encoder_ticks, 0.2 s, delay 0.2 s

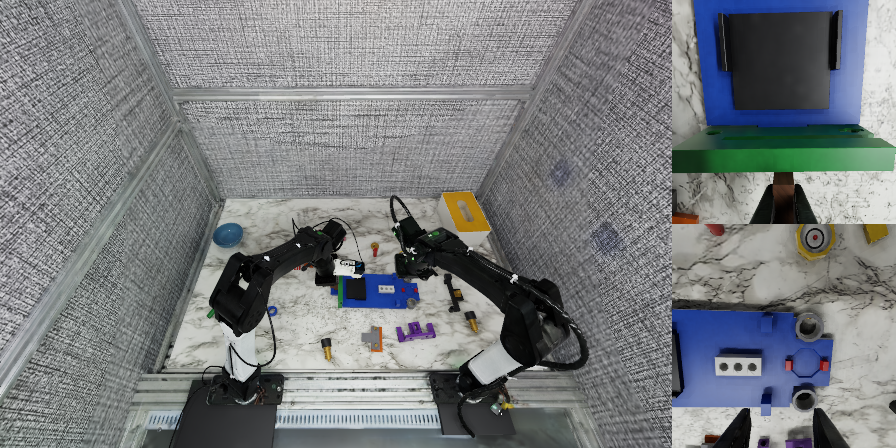R joints 29 91 71 -57 6 27, 299 -164 129, 25 0 -97, 0 -100 0, 39. L joints -34 109 80 -54 10 57, 297 67 77, 1 -22 -98, -100 4 -1, 10. Camera -138 52 897, 64 0 -77, 0 -100 -1
2374,3081,2854,1400,2122,2361,39,1660,3285,2958,1437,2161,2698,10

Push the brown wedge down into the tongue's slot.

2374,3081,2854,1400,2122,2361,39,1661,3293,2958,1437,2161,2699,0
